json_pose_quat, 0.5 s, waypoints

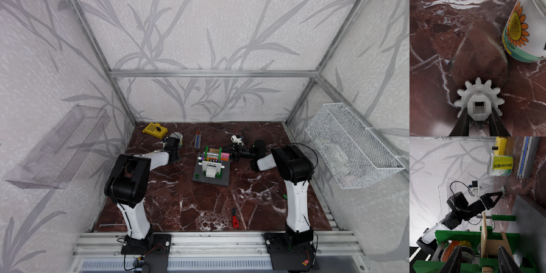R 416 -55 114, 14 99 1, 4 1 -100, 43. L 425 262 22, 50 20 -85, 36 -93 -1, 23. Camera -51 61 800, 64 -1 -77, -1 -100 0
{"right": {"position": [0.416, -0.055, 0.114], "rotation": [0.708, -0.702, 0.037, -0.064], "gripper": 0.043}, "left": {"position": [0.425, 0.262, 0.022], "rotation": [0.054, -0.945, -0.174, -0.272], "gripper": 0.023}}

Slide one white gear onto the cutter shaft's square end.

{"right": {"position": [0.415, -0.055, 0.114], "rotation": [0.710, -0.700, 0.039, -0.065], "gripper": 0.044}, "left": {"position": [0.421, 0.263, 0.045], "rotation": [0.056, -0.948, -0.174, -0.261], "gripper": 0.012}}
